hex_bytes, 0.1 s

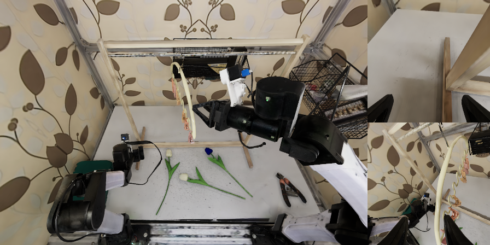R 51 313 312, -75 27 61, 65 48 59, 48. L -278 737 430, -13 53 84, 99 2 14, 93. Camera 802, 0 77 64, 100 0 0

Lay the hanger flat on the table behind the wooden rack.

80C7E789B7EC7E87F5916800800800800800800000
